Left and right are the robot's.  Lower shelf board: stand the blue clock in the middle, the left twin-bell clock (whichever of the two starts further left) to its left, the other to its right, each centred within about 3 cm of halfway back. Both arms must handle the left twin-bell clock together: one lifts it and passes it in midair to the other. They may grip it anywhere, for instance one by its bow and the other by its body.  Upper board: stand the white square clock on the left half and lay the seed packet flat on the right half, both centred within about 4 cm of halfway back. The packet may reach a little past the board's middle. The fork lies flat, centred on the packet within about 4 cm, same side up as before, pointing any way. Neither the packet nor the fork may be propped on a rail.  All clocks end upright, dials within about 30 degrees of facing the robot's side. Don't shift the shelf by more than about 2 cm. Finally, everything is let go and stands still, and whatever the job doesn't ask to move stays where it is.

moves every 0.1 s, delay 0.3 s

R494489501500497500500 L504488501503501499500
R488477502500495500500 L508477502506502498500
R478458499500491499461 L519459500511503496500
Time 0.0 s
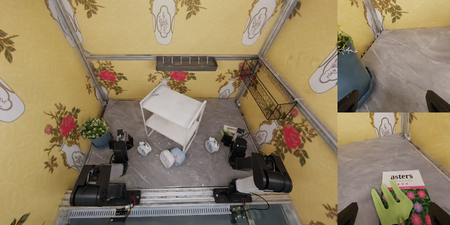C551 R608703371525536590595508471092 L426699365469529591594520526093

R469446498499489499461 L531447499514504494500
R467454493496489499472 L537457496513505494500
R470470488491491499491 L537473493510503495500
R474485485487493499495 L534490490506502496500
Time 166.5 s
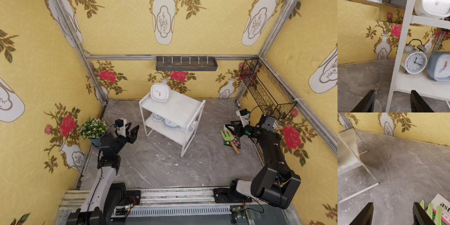C551 R592671368444548567582518555051 L456662361544506589589488456050

R520533483501507492500
R516526486501505493500
R516525487501505493500
R517527487501505493500
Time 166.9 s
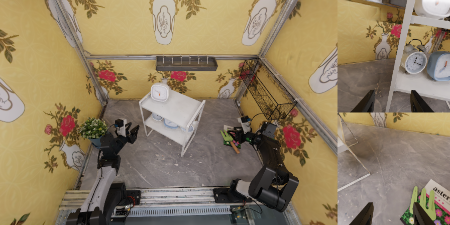C551 R597681363451552570586515549051 L456662361544506589589488456050

R519534484500506493500
R515529486500505494500
R516529487500505493500
R516530487499505493500
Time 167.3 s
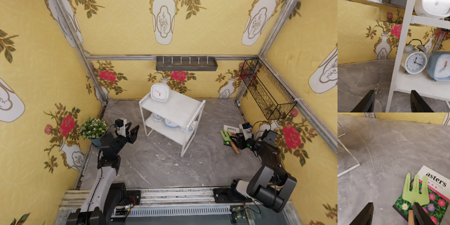C551 R603690359458555573590512543051 L456662361544506589589488456050

R517533485499505494500
R514530486499504495500
R509520491500502495500
R507515493500502495500
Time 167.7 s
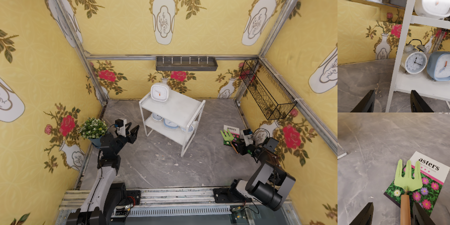C551 R608699355466558574593508537051 L456662361544506589589488456050

R506513493500502496500
R506515491499502497500
R504515491499502498500
R502513492
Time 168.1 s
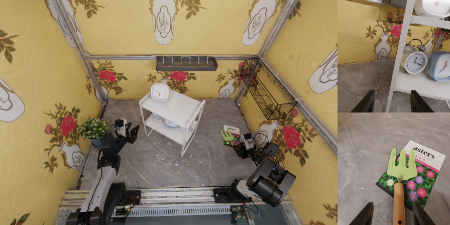C551 R612706353471559575594504533051 L456662361544506589589488456050

R501512493499502499500
R501511494
R499506496
R498502498500500500500
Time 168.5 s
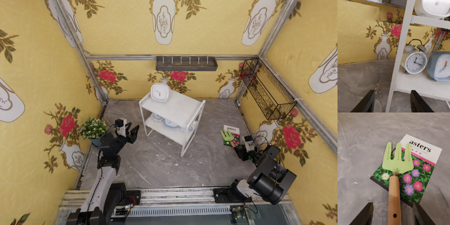C551 R614709351474560576595502531051 L456662361544506589589488456050

R497501498
R497501497
R497501497
R496501497
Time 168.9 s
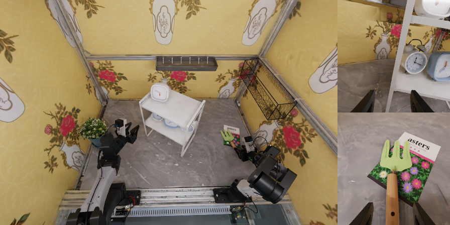C551 R615710351475560576595501530051 L456662361544506589589488456050

R496501497
R497501497
R497501497
R496501497
R496501497
R497501497
R496501497
R497501497
R497501497
R494507503
R491513509498500501500
R489518517
R489520523498500502500
R493520522
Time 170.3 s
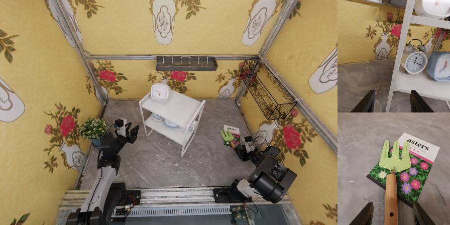C551 R615710351475560576595500531051 L456662361544506589589488456050

R496519518
R499516514501503500500
R499514511501503500500
R499510508501503500500
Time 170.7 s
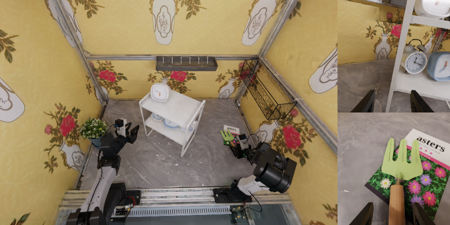C551 R611717358472562573594503534051 L456662361544506589589488456050

R498510505499503501500
R497509500497503501500
R497508497497502501500
R497508495496502501492
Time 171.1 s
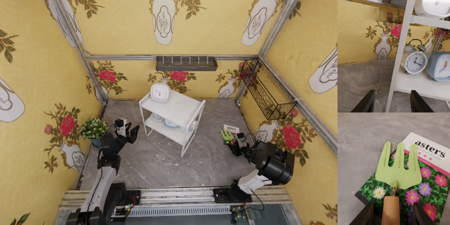C551 R611719363473559576594500534051 L456662361544506589589488456050

R497508494496502501492
R497508494496502501484
R498508494496502501484
R498508494496502501484
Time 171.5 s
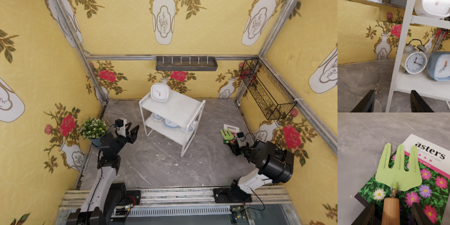C551 R611719364473558577594500534045 L456662361544506589589488456050

R498508494496502501484
R498508494496502501484
R498508494496502501487
R498508494496502501492
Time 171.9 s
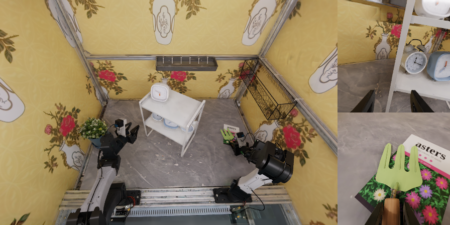C551 R611719364473558577594500534022 L456662361544506589589488456050

R498508494496502501492
R499495496497502500492
R499483498498502500490
R489476494497504501490
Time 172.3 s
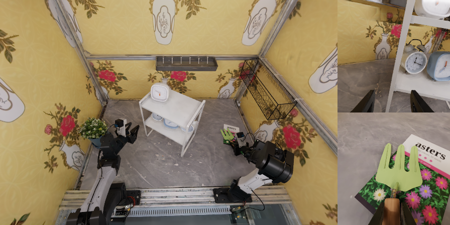C551 R611719364473558577594500534019 L456662361544506589589488456050

R479471491497506502490
R466475492499508501490
R460483492500512502490
R461490493500515502490
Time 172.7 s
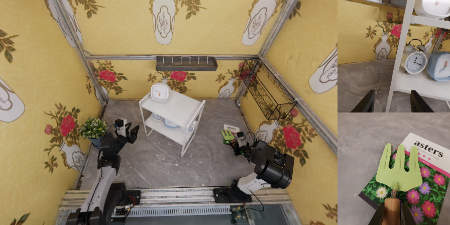C551 R610716362476561575595499530019 L456662361544506589589488456050

R467492494501518502490
R472490497502520501490
R473491497503521501490
R486491500503518502490
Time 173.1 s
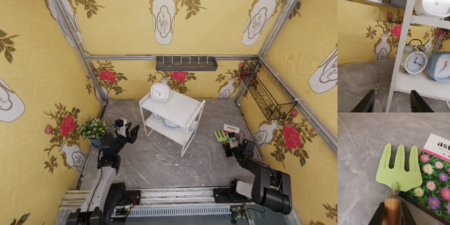C551 R593714358481565574597500525019 L456662361544506589589488456050

R487488500505519502490
R483484501506521502490
R468481500508519502490
R482482503508517503490
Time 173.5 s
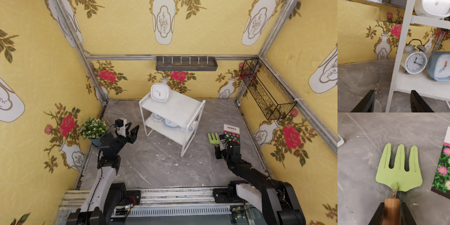C551 R582715354490567573599499515019 L456662361544506589589488456050

R486480504509520503490
R482480502510521504490
R466481498511519504490
R478480502511518505490
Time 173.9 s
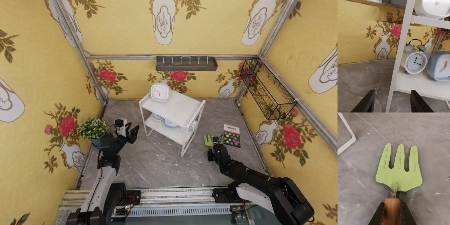C551 R572716351498568574600497505019 L456662361544506589589488456050

R486489505511518506490
R488498506512517507490
R490505504509512505490
R493506505508508506490
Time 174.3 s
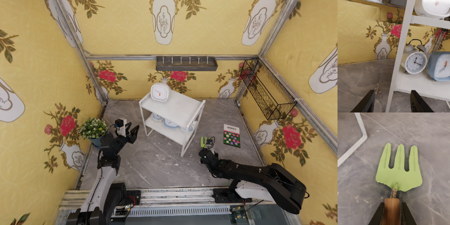C551 R562716347507566575600495495019 L456662361544506589589488456050

R496507504504505507490
R497510502502502505490
R497507501500500504490
R496505500498499503490
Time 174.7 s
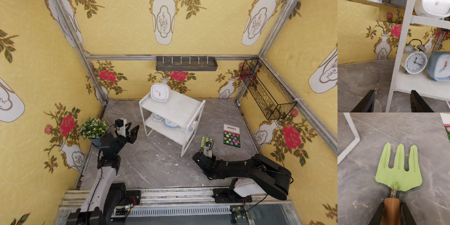C551 R561719347516560578599496484019 L456662361544506589589488456050

R497505498497498503531
R496505498497498502532
R496505498497498503521
R496505498497498502500
